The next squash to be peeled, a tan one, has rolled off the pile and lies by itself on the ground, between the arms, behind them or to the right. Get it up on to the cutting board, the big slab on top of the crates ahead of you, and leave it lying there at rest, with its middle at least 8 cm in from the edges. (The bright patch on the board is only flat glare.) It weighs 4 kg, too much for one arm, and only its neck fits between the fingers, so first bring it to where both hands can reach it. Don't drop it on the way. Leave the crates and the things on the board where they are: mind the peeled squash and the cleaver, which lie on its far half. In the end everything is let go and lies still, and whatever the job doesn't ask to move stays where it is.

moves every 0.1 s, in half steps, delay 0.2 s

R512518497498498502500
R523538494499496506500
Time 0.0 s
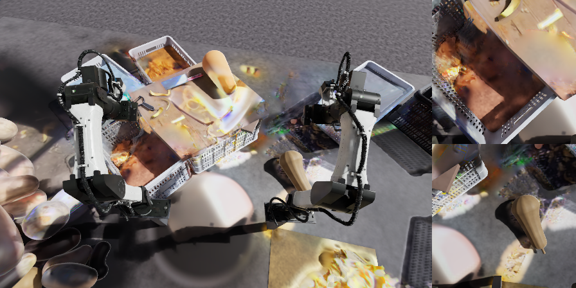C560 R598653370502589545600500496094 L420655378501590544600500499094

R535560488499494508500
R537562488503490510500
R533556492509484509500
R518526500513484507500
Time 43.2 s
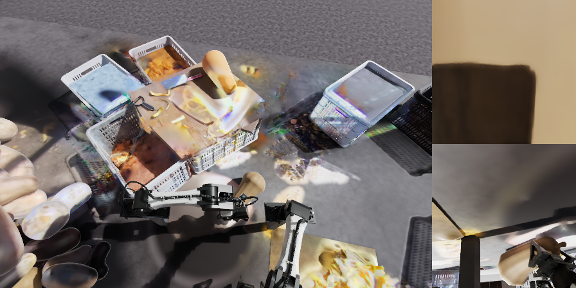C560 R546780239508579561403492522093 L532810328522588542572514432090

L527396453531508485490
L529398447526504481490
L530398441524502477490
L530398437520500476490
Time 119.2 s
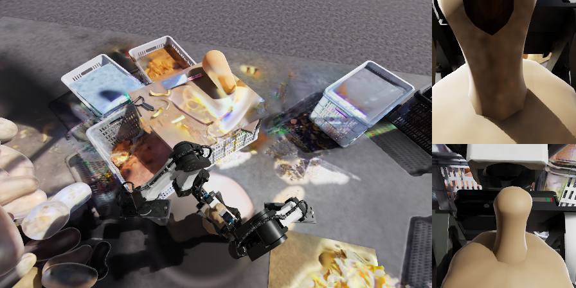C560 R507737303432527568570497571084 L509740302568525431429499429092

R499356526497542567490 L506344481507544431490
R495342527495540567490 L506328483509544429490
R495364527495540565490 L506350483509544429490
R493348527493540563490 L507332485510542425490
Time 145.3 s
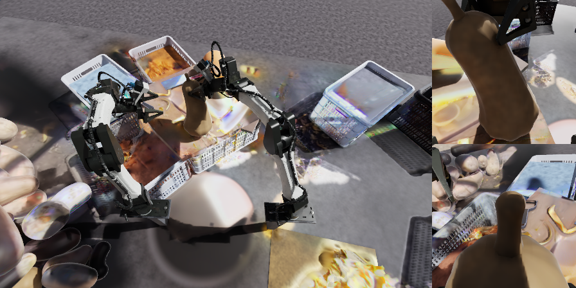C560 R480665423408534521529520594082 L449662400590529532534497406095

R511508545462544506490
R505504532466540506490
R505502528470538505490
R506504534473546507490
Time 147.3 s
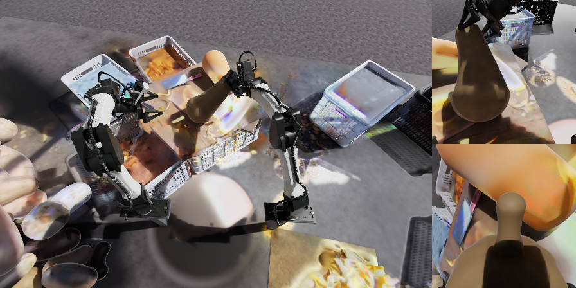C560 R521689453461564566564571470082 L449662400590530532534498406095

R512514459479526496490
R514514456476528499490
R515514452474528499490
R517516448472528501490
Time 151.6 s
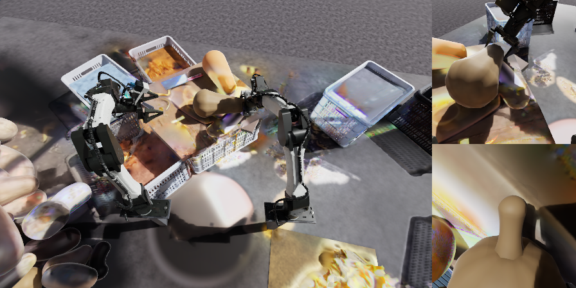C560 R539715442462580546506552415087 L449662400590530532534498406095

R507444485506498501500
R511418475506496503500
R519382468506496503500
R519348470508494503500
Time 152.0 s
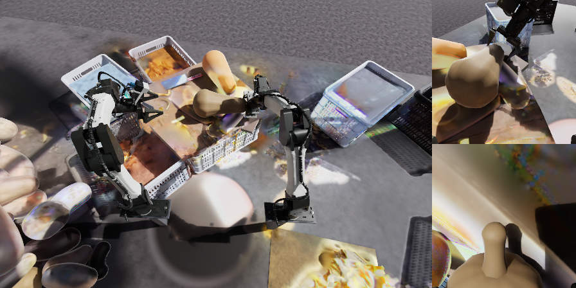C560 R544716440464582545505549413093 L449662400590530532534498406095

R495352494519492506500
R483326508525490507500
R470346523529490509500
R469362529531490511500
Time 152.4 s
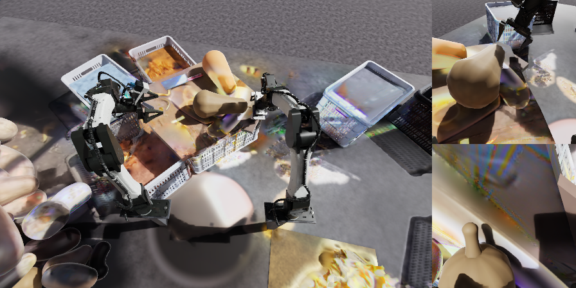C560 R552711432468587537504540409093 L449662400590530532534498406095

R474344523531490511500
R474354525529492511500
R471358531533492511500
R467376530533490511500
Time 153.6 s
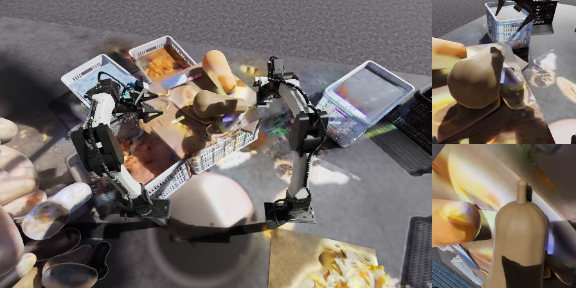C560 R551686434465582546505550414093 L449662400590530532534498406094

R496520500
R500522498
R502522496494500499500
R504522496494500499500
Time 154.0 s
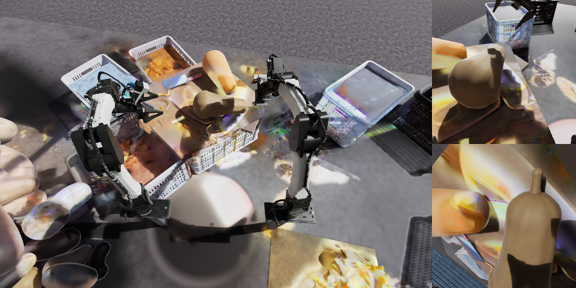C560 R549684435462579548506554416093 L449662400590530532534498406094

R502520496494500499500
R502520496
R502516498
R502516498
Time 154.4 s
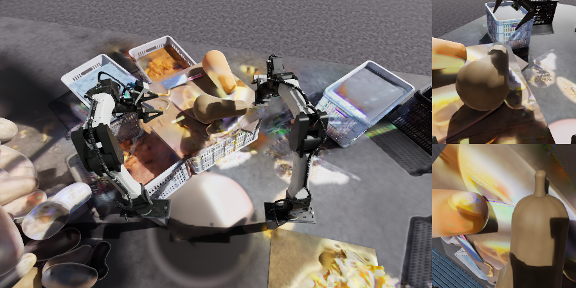C560 R549685435463579548506553416093 L449662400590530532534498406094

R502514498
R502514498
R502514498
R502510498
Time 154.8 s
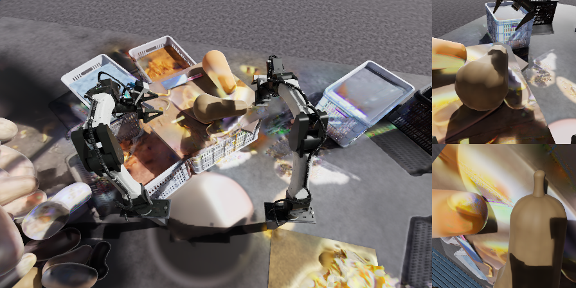C560 R549685435463580547506553415093 L449662400590530532534498406094

R502504498
hold
hold
hold
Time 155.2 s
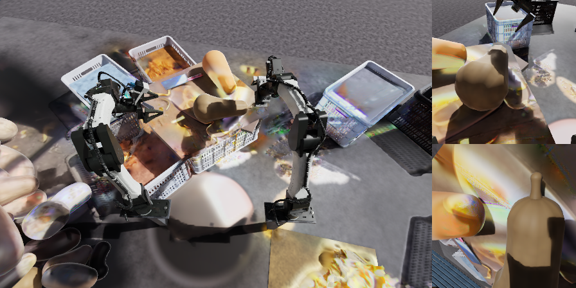C560 R549687435463580547506552415093 L449662400590530532534498406094

hold
hold
hold
hold
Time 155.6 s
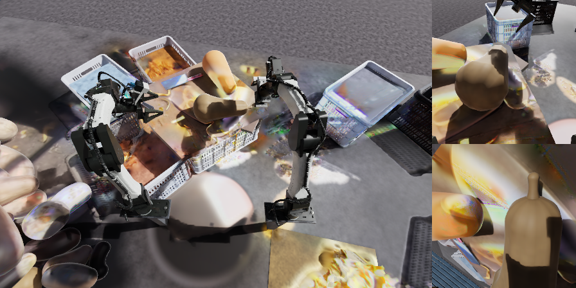C560 R549687434463581546506551414093 L449662400590530532534498406094

hold
hold
hold
hold
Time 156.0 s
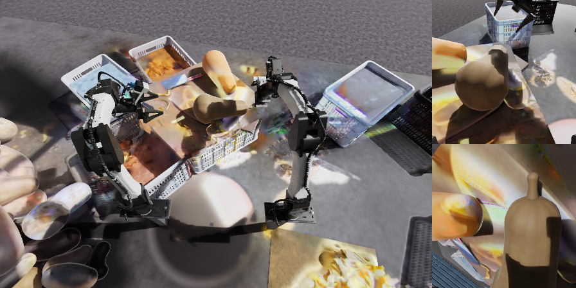C560 R549687434463581546506551414093 L449662400590530532534498406094

hold
hold
hold
hold
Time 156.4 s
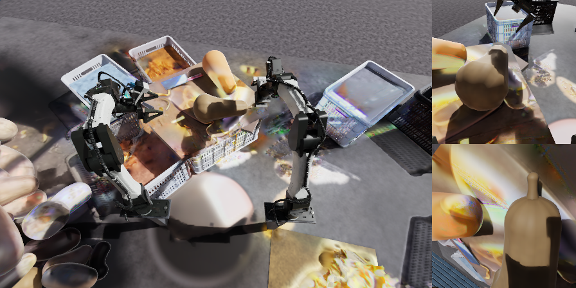C560 R549687434463581546506551414093 L449662400590530532534498406094

hold
hold
hold
hold
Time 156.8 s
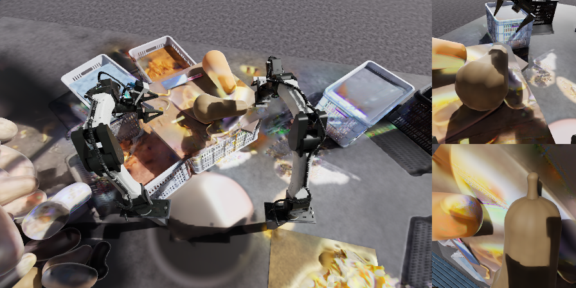C560 R549687434463581546506551414093 L449662400590530532534498406094

done
